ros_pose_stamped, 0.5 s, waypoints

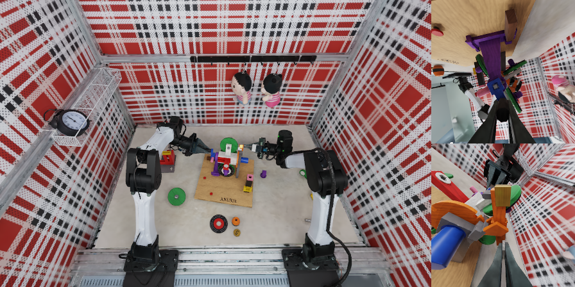R 463 -95 155, 28 96 -11, 72 -14 68, 6. L 435 99 159, -2 -87 -49, 95 -17 25, 17. Camera -126 56 880, 64 0 -77, -1 -100 0
right_pose: {position: {x: 0.4635, y: -0.0946, z: 0.1551}, orientation: {x: -0.390, y: -0.633, z: -0.645, w: 0.178}}
right_gripper: {position: 0.0058}
left_pose: {position: {x: 0.4348, y: 0.0992, z: 0.1591}, orientation: {x: 0.700, y: 0.505, z: -0.307, w: 0.402}}
left_gripper: {position: 0.0169}

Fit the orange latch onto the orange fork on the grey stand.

right_pose: {position: {x: 0.4733, y: -0.0979, z: 0.1682}, orientation: {x: -0.241, y: -0.677, z: -0.694, w: 0.028}}
right_gripper: {position: 0.0030}
left_gripper: {position: 0.0000}
